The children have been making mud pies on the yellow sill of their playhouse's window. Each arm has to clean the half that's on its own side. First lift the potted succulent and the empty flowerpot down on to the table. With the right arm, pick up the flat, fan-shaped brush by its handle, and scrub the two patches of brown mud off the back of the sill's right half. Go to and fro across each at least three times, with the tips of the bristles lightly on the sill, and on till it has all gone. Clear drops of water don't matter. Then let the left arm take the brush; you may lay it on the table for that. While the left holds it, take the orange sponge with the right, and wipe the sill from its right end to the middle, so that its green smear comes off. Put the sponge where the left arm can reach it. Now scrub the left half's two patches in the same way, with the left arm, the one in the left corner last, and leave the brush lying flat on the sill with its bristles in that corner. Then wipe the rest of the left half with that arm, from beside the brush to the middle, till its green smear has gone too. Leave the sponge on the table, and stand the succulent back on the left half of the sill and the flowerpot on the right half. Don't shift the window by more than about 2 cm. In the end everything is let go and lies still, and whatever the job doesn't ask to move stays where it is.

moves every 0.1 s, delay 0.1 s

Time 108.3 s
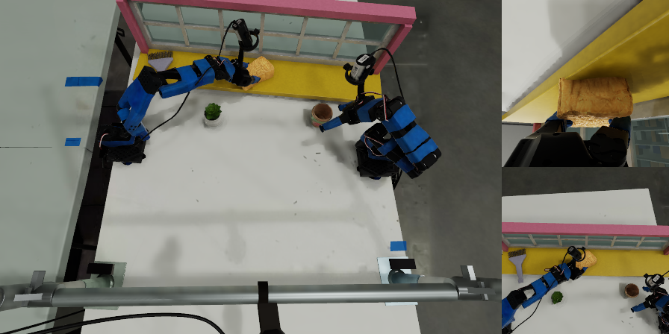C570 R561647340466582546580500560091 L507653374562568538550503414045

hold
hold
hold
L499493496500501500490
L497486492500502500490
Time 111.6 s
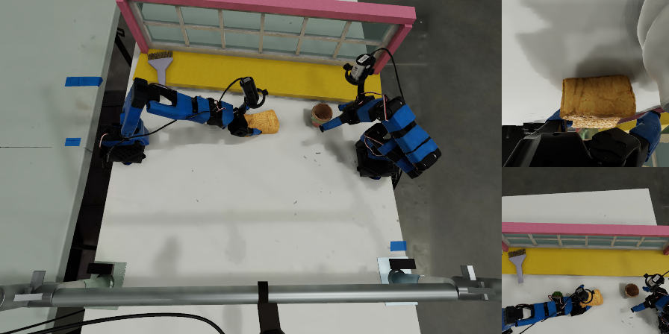C570 R561647340466582546580500560091 L509661336570570511513503401075

hold
L497493498500501500506
L494486496500501499506
L484479496500501499507
L474476496
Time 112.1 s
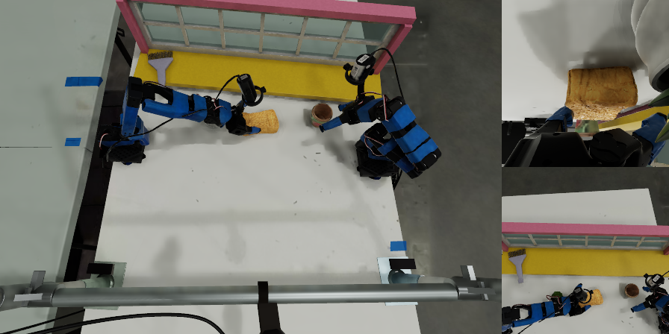C570 R561647340466582546580500560091 L506656336571569511513503401081

L460480501500498499500
L450485506500495499500
L442495505500494499500
L438501505501493498500
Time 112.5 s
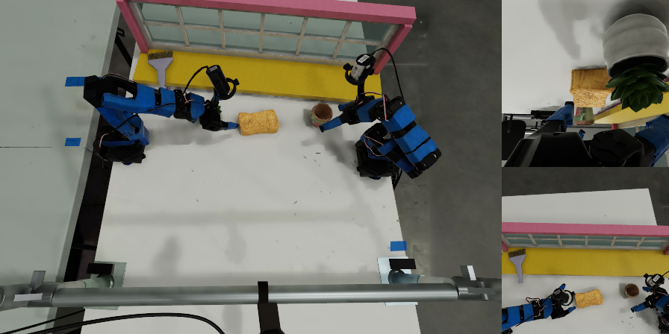C570 R561647340466582546580500560091 L490649335572569513515503401083

L447509502501494500500
L457509501501495499500
L478506501500497499500
L493502501
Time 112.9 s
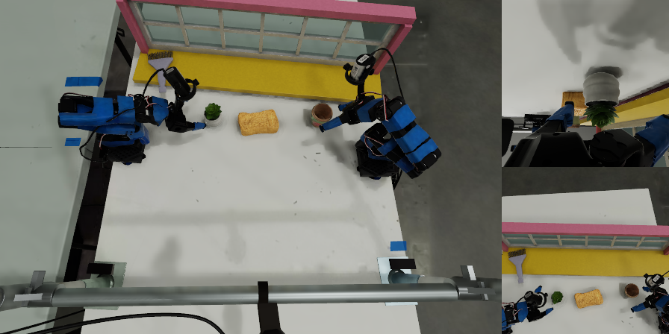C570 R561647340466582546580500560091 L471651335572567518523503403083

L498501501
hold
L499501501
hold
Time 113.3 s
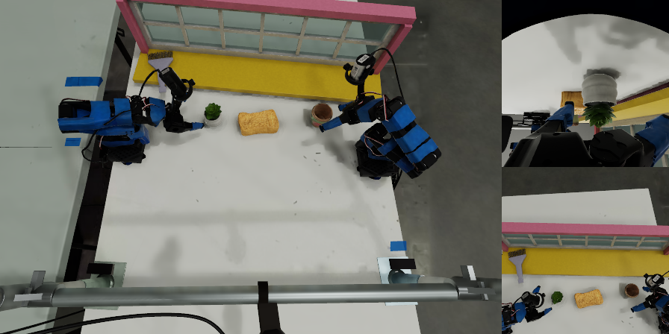C570 R561647340466582546580500560091 L470652335572566519523503403083

hold
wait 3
R497507503 L507507502
R494515507 L514513503
R492522510 L517519504
